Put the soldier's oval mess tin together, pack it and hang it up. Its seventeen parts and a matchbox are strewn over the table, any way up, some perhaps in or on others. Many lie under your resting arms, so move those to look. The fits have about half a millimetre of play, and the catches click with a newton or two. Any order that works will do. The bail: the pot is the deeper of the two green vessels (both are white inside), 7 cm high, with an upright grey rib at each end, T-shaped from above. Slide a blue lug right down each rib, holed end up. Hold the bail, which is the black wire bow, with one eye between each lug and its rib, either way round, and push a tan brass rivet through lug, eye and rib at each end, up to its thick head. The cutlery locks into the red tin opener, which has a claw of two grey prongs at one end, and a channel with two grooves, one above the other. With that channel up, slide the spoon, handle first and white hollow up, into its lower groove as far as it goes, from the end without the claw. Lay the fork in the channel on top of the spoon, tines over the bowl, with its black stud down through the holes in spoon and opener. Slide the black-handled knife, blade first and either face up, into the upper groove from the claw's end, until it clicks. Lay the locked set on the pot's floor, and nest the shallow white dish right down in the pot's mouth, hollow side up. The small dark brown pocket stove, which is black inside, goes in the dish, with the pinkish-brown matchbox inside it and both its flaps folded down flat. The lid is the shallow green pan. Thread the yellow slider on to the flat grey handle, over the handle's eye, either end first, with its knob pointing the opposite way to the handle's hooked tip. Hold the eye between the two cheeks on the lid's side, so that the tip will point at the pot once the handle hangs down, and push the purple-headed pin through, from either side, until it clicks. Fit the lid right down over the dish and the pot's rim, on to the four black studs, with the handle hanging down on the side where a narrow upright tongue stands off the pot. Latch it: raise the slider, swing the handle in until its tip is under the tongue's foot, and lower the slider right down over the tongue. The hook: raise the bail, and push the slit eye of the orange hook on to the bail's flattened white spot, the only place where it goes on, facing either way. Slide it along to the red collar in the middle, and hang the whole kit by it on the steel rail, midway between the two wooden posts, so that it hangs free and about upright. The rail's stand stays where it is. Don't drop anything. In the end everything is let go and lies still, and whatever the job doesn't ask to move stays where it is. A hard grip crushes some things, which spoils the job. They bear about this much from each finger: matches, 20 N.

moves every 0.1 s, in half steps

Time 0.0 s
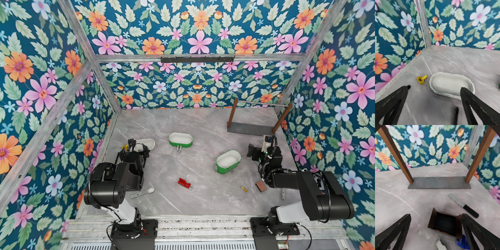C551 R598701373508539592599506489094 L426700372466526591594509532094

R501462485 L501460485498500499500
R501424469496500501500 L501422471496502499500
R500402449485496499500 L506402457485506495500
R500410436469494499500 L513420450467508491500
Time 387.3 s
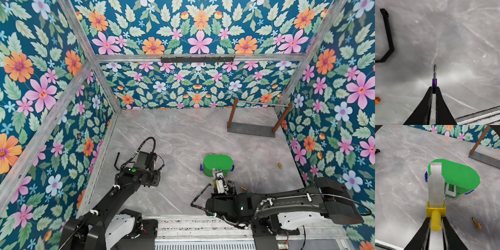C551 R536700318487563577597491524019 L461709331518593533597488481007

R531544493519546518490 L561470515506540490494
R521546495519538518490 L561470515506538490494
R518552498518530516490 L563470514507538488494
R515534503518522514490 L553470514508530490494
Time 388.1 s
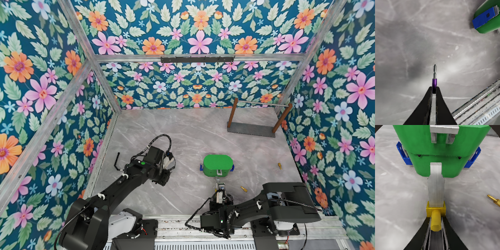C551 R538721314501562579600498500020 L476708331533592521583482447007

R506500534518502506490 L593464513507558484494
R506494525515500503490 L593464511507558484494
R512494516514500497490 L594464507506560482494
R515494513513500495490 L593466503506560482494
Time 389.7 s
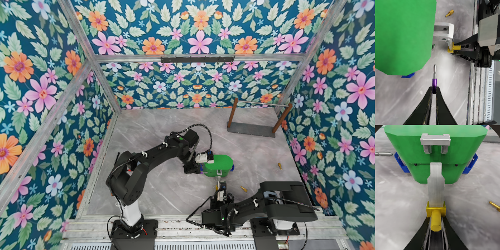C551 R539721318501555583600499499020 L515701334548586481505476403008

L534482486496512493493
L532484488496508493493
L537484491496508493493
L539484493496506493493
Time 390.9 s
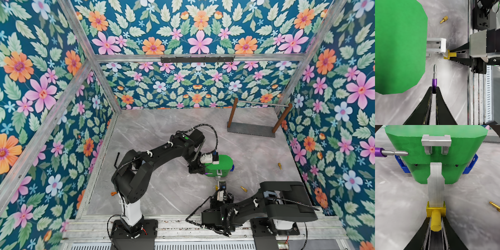C551 R539720318501555583600500499020 L521700333549585479499476403008

L511492493
L503496495
hold
hold
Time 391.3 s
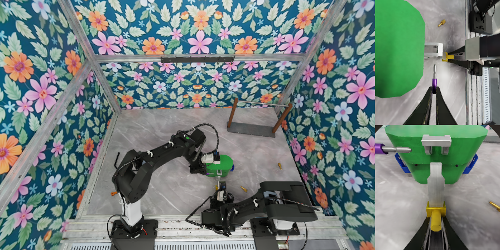C551 R539720318501555583600500499020 L522699332550584477499474403008

hold
hold
R507498503501492494490
R512496507503486485490
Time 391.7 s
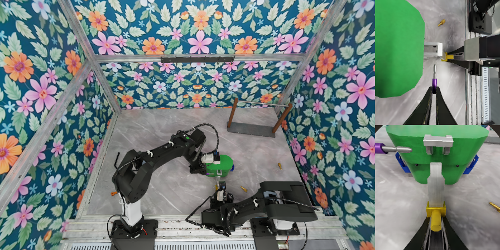C551 R539721318501555583600497500020 L522699332550584477499474403008

R514494509503484485490
R512492509503486487490
R504490509503490493490
R502490508501494498490
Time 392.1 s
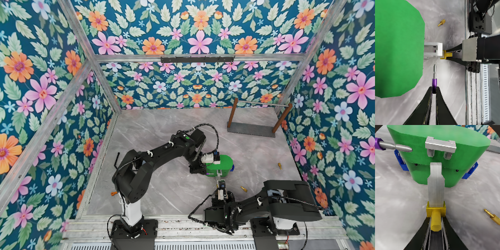C551 R541720320501555583599490506020 L522699332550584477499474403008

R501490506
R503490505
R505494503
R509496502
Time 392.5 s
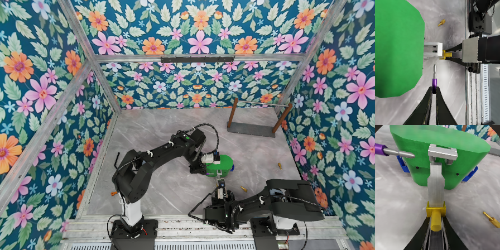C551 R541719321501555583599488507020 L522699332550584477499474403008

R508496500
R508496500
R506496501
R506496501
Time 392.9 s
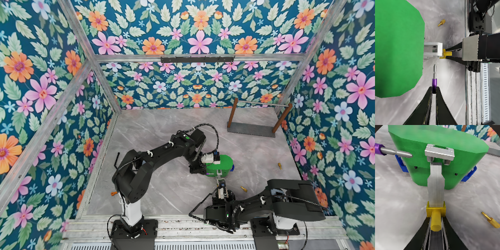C551 R542719321501555583599488507020 L522699332550584477499474403008

R506496501
R506496501
R506498501
R506500501
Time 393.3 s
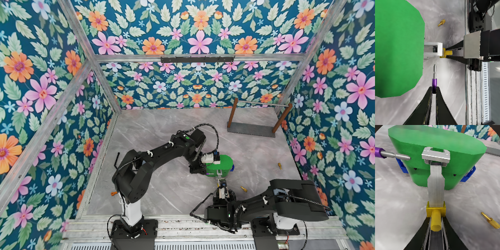C551 R542719321499555584599490508020 L522699332550584477499474403008

R508500500
R509500502
R507498503500504502490
R505498503
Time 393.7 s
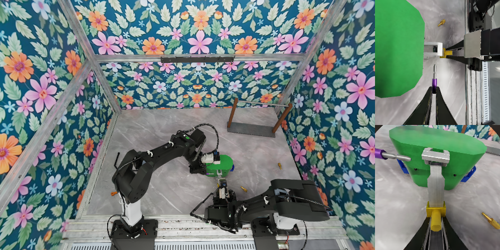C551 R542718321498555584599491508020 L522699332550584477499474403008

R503498503501508504490
R499498504501510506490
R497496505500512510490
R495498505500512508490
R497500505502512508490
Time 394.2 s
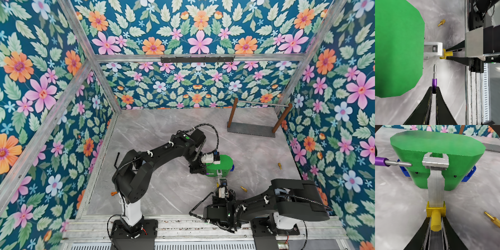C551 R541718321498555584600495505020 L522699332550584477499474403008

R497502505501512506490
R497502503501512506490
R495502503501512506490
R497502503501510504490
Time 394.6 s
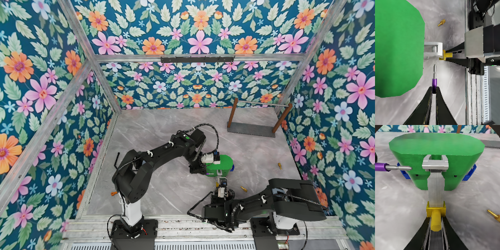C551 R540717321500555584600500500020 L522699332549584477499474403008

R500502502500508502490
hold
R502502501
R502504501
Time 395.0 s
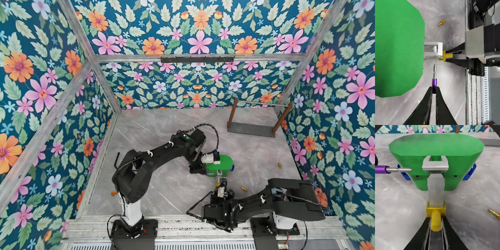C551 R539717321500555584600502499020 L522699332549584477499474403008

R504504501
R504504501
R504502501
R504502501
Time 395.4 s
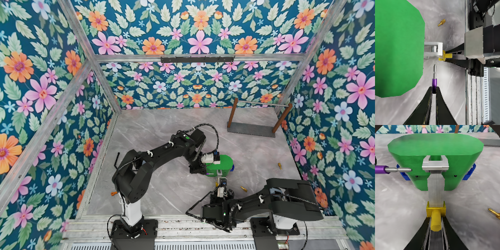C551 R539717322501554584600501498020 L522699332549584477499474403008

R504502499
hold
R504502499
hold
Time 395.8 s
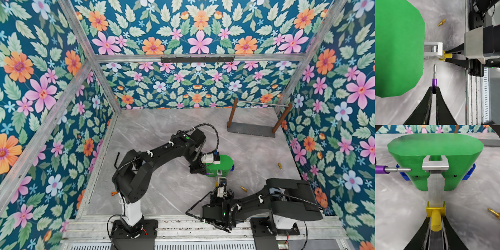C551 R539717322502554584600501497020 L522699332549584477499474403008

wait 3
R501500498 L506500501500500498493
L511498502
L515498503499500496493
L519494502501500494493
L516496498
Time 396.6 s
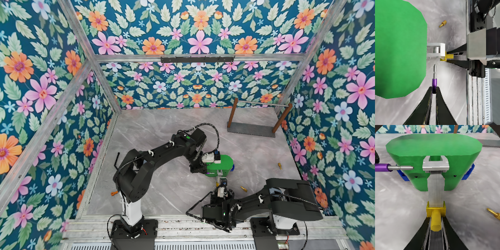C551 R540717322502554584600500497020 L523699333550584478499475403008

L514496497
L509496496
L507496496
L507496494
L507496494
L507496494
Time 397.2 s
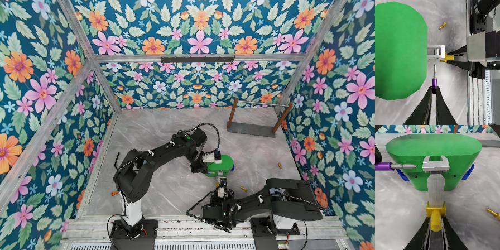C551 R540717322502554584600500497019 L524699333551583478499475403008

L505498495
L503498497
hold
hold
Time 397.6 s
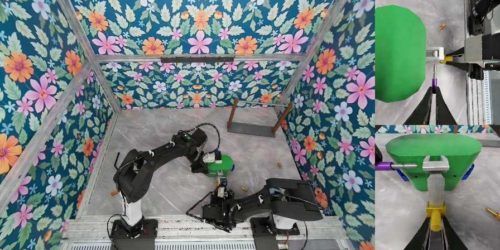C551 R540717322503554584600500497019 L525699333552583477499475403008

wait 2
R498498499 L501500498
R496498499 L505500497
R496498499 L507500494501498498493
R496498499 L507500494
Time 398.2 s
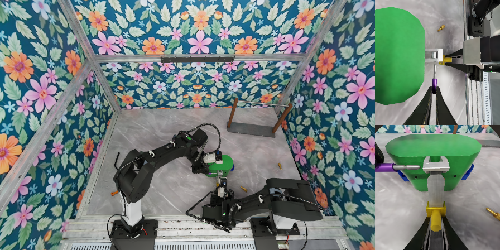C551 R540717322503554584600500496019 L525698333552582477498474403008

R496498499 L503500497
R496498499 L499502494
R496498499 L494504493
R496500499 L494504493
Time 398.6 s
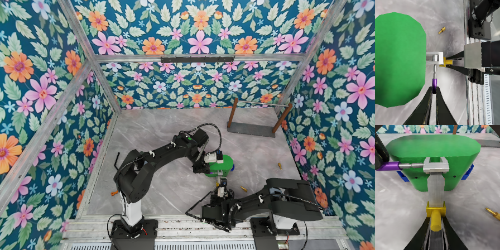C551 R540717322503554584600500496019 L527698333553582478499475403008

R496500499 L494504493
R496500499 L494502493
R496500499 L494500493
R496500499 L495498497
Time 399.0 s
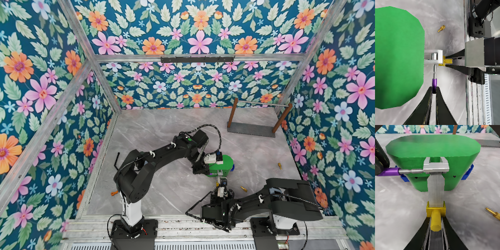C551 R540717322503554584600500496020 L526699332552582478499474403008

R496500499 L498494499
R496500499 L500492500
R496498499 L500492502
L500494502
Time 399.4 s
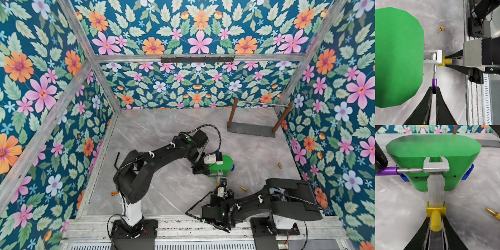C551 R540717322503554584600500496020 L526699332553582478499475403008

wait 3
L502498501
L504496501
L504498501
L504498501
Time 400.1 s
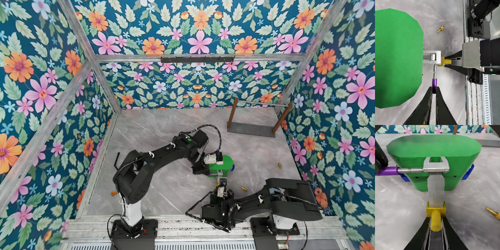C551 R540717322503554584600500496020 L526699332553582478499475403008

L502498501
L503498503
L503498503
L503498503
L502498508
L501498512500498500493
L503498512
L503500512
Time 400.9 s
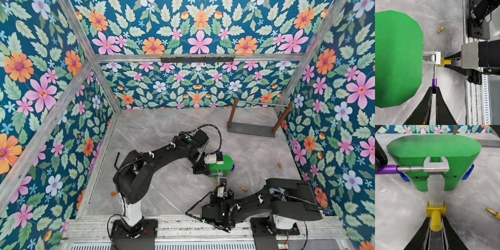C551 R540717322503554584600500496020 L526698332553582478499475403008

L503502512
L505504511
L506504507
L509504504
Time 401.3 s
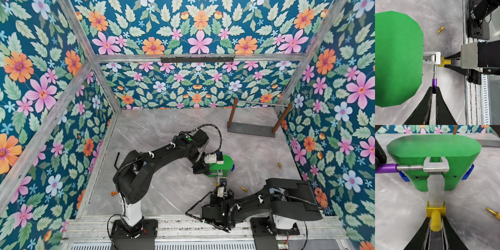C551 R540717322503554584600500496020 L526698332553582478499474403008

L509504504
L509506504
L509506504
L509506504
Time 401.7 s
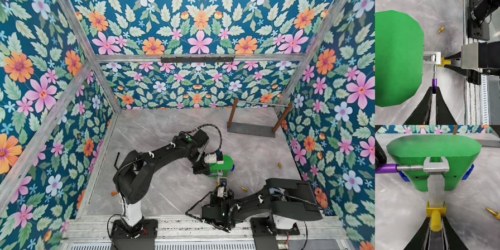C551 R540717322503554584600500496020 L526698332553582478500474403008

L509506504
L509506504
L509504504
L509504504
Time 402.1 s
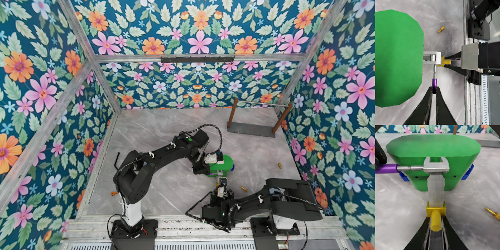C551 R540717321503554584600500496020 L526698332552582478500474403008

L507504504
L507504504
L507504504
L507500504
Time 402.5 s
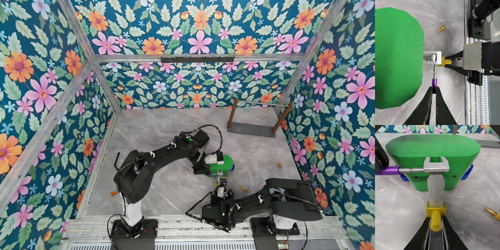C551 R540717321504554584600499496020 L527699332552583478501474404008

L507498504
L507496504
L507496504
L501496506
L496496507
L492496508
L488498509505498497493
L482500510507498496493
L483500508507498496493
L485498506507498496493
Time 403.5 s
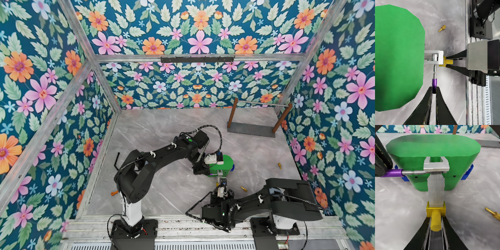C551 R540717321504554584600499496020 L527700332552583478501474403008

L484492504505500497493
L484490504506500499493
L484490504
L484490502
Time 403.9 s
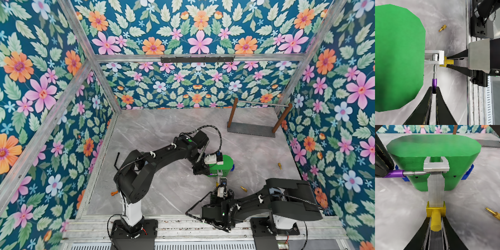C551 R540717321503554584600500496020 L526700332552583479500476403008

L486490501
L488492501
L489498496
L488504494
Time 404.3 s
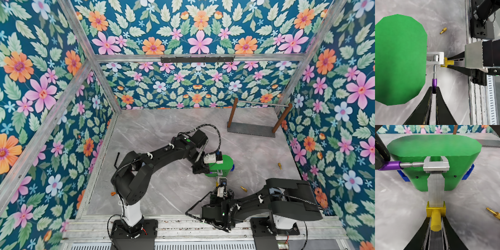C551 R539717322503554584600500496020 L526698333554582482499479402008

L490506492495498503493
L490506492495498503493
L492506492495498503493
L494502493
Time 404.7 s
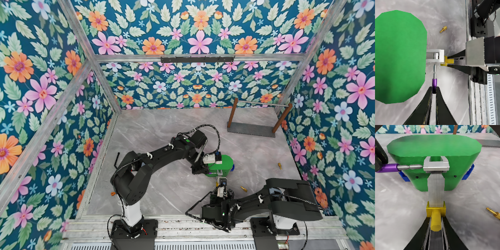C551 R539717322503554584600500496020 L525699333554582482500478402008

L497502495
L497500497
hold
hold
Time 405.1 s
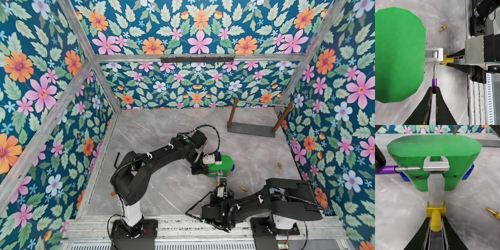C551 R539717322503554584600500496020 L525699332553582481500478403008

hold
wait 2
L505498497
L507498494500502500493
L509496494
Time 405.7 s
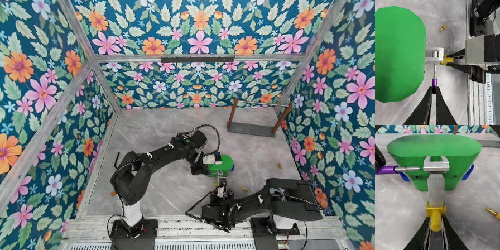C551 R539717322503554584600500496020 L525699332553583481501477403008

L509496494
L507496496
L508496498
L508494500
L508496498
L508494498
L508494500
L508494500
L507494503
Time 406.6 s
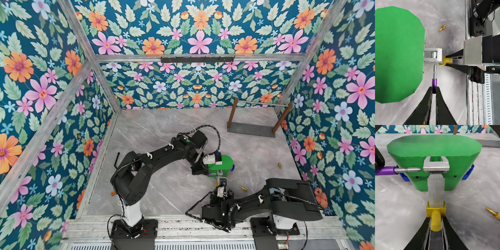C551 R539717322503554584600500496020 L525699332553583481500477403008

L505498503
hold
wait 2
L502502501
L504502501
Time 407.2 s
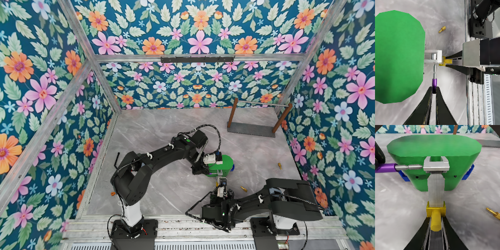C551 R539717322503554584600500496020 L526698332553582481500477403008

L504502501
L504504501
L504506501
L504506501
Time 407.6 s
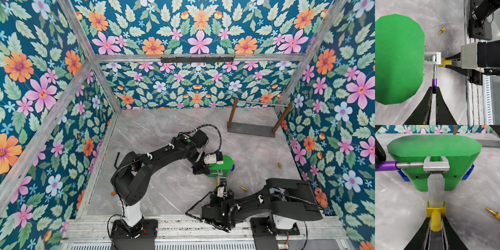C551 R539717322503554584600500496020 L526697332554582481500478403008

L504508501
L507508503
L507508503
L509508502
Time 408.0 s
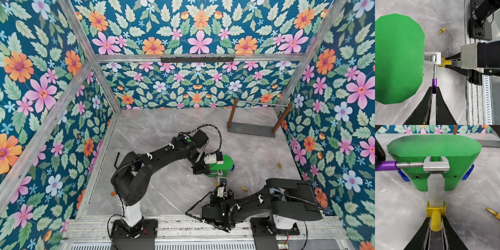C551 R539717322503554584600500496020 L526697332553582481500477403008

L511508504
L511508504
L511510504
L511510504
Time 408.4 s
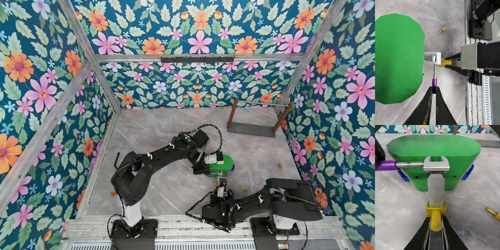C551 R540717321503554584600500496020 L526697332553583481501477403008

L511510504
L509508504
L509506504
L509502504
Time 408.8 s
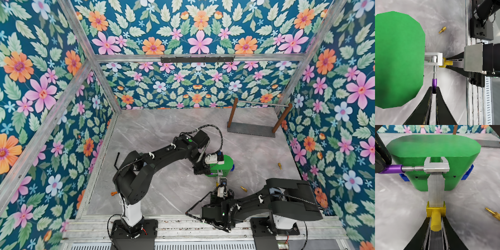C551 R540717321503554584600500496020 L528699332553583481500477403008

L504500501
L498498499
L496498499
L496498499
L496498499
L495498497
L495498497
L495498497
L496498499
L495500497
L495498497
L497500497
L497500497
L497498497
L497500495
L497500497
L497500497
L497500497
L499500496
R502502500500498500509
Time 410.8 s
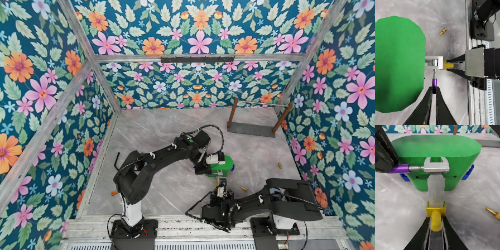C551 R539717321503554584600500496020 L528699333553583481500478402008

hold
hold
hold
hold
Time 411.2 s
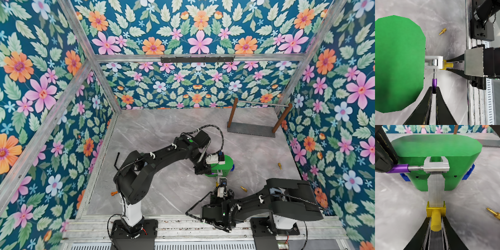C551 R539717321502554584600500497020 L528699332553583481500478403008

hold
hold
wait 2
L504500499506502499493
L510500500512502499493
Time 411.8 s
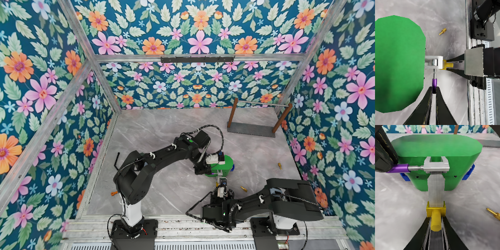C551 R540717321502554584600500497020 L528699332553582481500478402008

L513500501516502498493
L517500502518502500493
L523500503518504500493
L526500504516504500493
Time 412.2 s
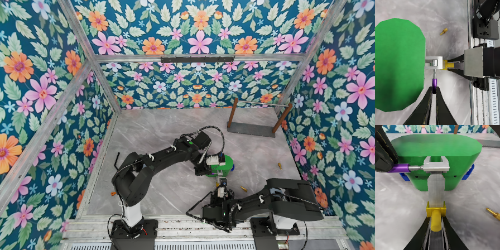C551 R540717321502554584600500497020 L529699332553583486500483401008

L528500504514504499493
L528500504510502498493
R498498500 L526500504508502498493
R496500501 L528500504508502498493
